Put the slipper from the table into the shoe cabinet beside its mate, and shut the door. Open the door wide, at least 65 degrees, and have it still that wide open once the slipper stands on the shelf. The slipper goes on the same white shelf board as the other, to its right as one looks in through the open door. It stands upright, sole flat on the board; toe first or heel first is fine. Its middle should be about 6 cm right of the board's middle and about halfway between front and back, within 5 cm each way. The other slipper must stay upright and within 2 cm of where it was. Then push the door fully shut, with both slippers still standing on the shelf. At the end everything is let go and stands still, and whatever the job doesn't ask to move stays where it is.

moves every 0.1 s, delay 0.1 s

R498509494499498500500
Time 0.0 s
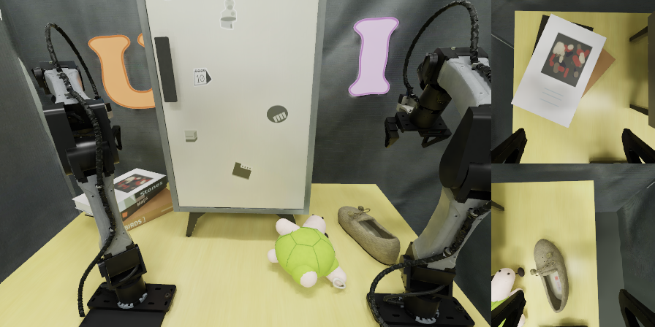C524 R611565412507587549599499488093 L392566430506588547600497494093

R495518488498496500500
R491533479497493500500
R488539473498491500500
R486543471499489500500
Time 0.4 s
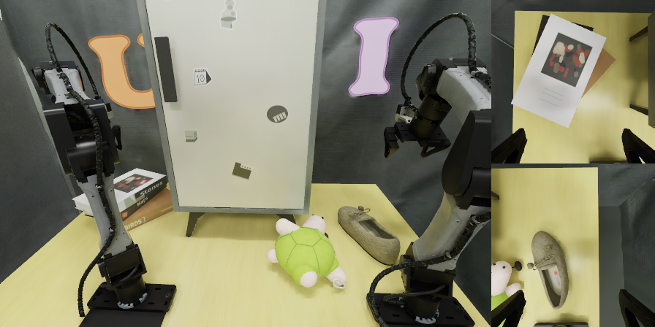C524 R609575406505590544600499491093 L392566430506588547600497494093

R486545472500487500500
R485548473501486500500
R484551473501486500500
R483551473501485500500
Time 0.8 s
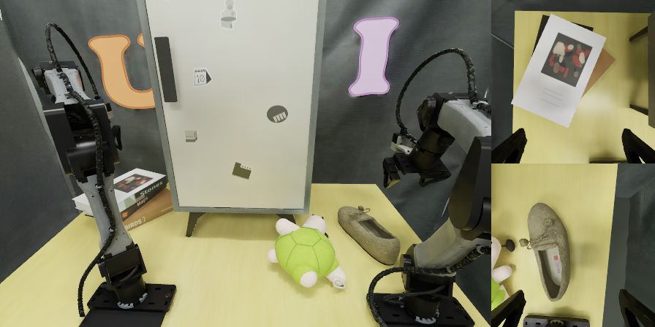C524 R605592394500591541600500502093 L392566430506588547600497494093

R484551474501485500500
R486545479501487500500
R487539482501488501500
R489527489502490501500
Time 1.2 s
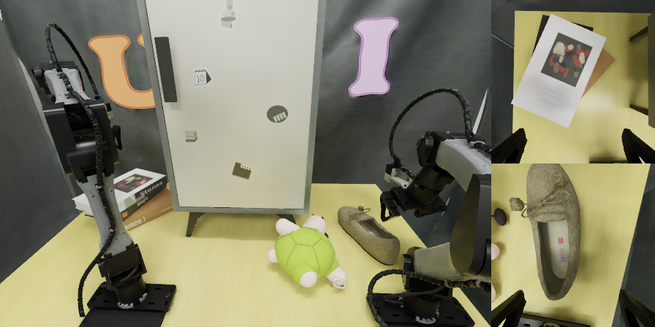C524 R601608385496592540599499513093 L392566430506588547600497494093

R492519492502492501500
R493510497502494501500
R495504499501496501500
R495502500501497502500
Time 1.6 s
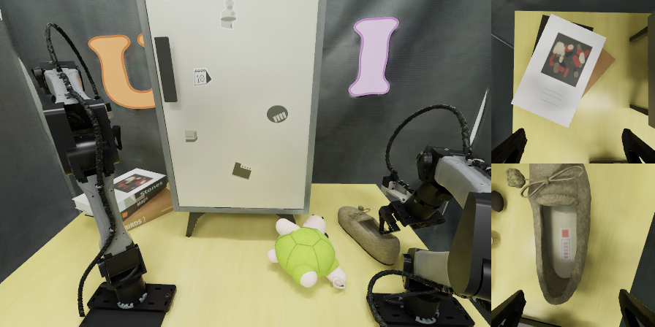C524 R600613383495591540599498517093 L392566430506588547600497494093

R496501499501498502500
R496502499
R495502499
R496502499
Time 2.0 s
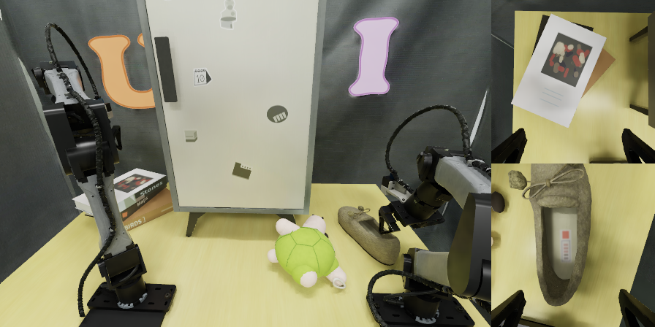C524 R599613383494591541598499518093 L392566430506588547600497494093

R497501499
R498500499
hold
hold
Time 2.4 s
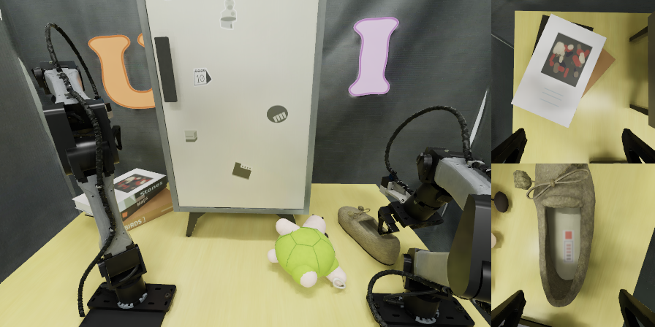C524 R599613383492591542598500519093 L392566430506588547600497494093

hold
R495510500
R491520502499501500500
R489531506
R493535513500504499500
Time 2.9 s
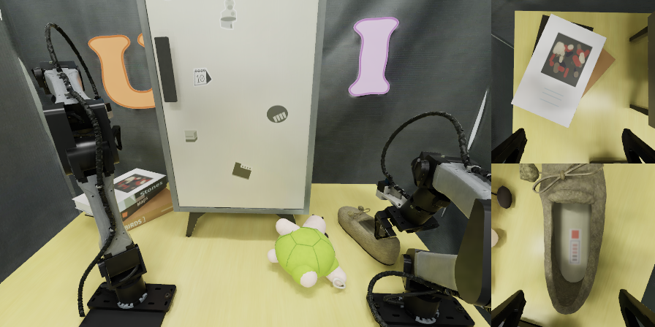C524 R595619382489592539597502523093 L392566430506588547600497494093

R500530518501506498500
R504524521503507497500
R506517521504506497500
R506514520505505497500
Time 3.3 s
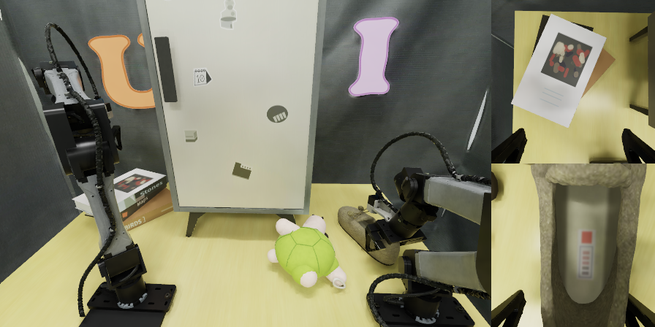C524 R593630385489592537598503521093 L392566430506588547600497494093

R506507515504504497500
R505502512503504497500
R505498509503503498500
R504499506502503498500
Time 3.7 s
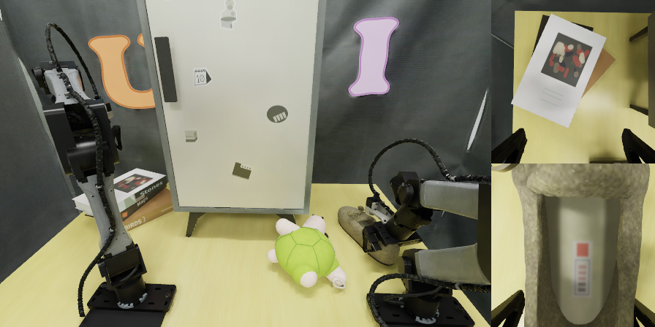C524 R593631388490591539598502520093 L392566430506588547600497494093

R504499504501503498500
R504500503501502498500
R503500502
R502500501
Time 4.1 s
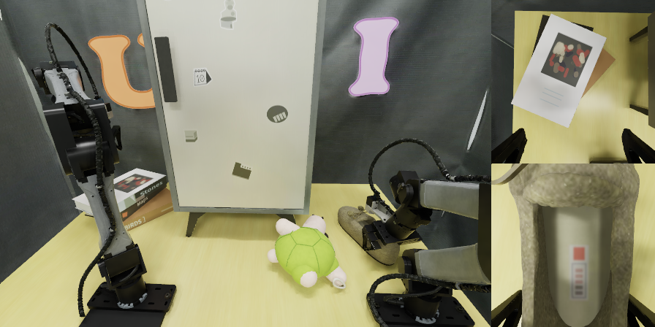C524 R594631389492591541598500519093 L392566430506588547600497494093

hold
hold
hold
hold
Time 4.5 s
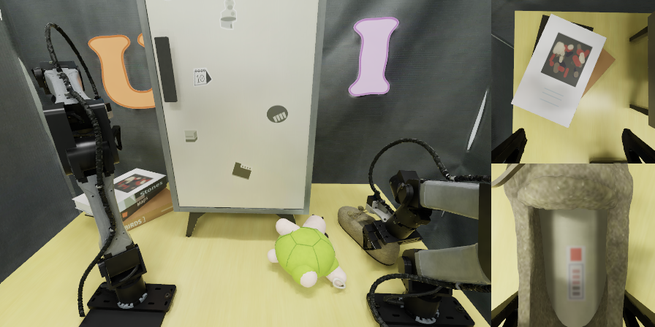C524 R594631389493591541598500518093 L392566430506588547600497494093

R500501499499500500460
R500501499499500500460
R499500500499500500460
R499500499499500501460
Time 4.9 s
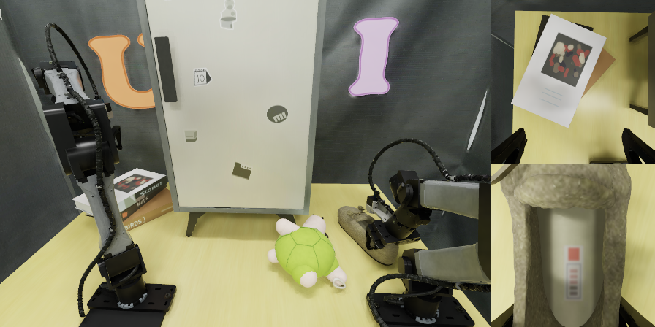C524 R594631389493591541598499518074 L392566430506588547600497494093

R500500499499500501460
hold
L506503488500505501500
L511506477500509503500
L522510456501517506500
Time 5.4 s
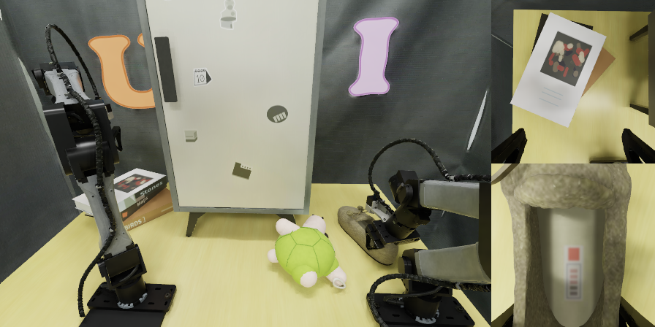C524 R594631389493591541598499518074 L393569428507589544600496492093

L531508442504524510500
R499488499 L541511435506530513500
R499476498 L547515435507535514500
R501456498500497498490 L554524444506540514500
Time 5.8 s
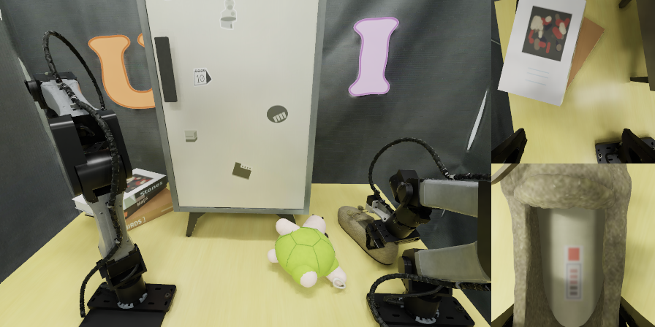C524 R594630388492592538598501518074 L403574407506589546595509471093

R504440500503495495490 L557529452505543514500
R510427498504489490490 L558526466504543511500
R514422491504484485490 L558521476504542508500
R515426479500477481490 L553510485503537503500
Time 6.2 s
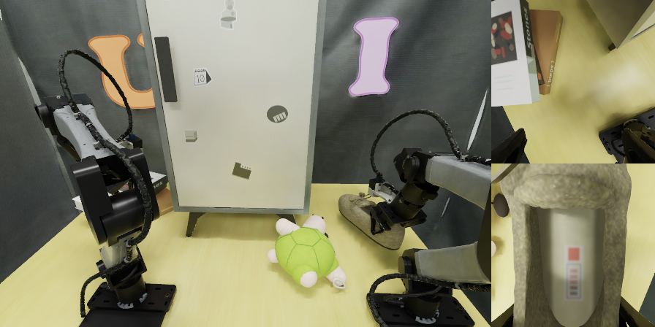C524 R596610388495592538597495525074 L419582394511588547573525437093

R513433471497471478490 L548504488501530500500
R508449467495467477490 L542498490500523497500
R505462467495464477490 L540495489499518495500
R501477471496462479490 L535492488498513495500
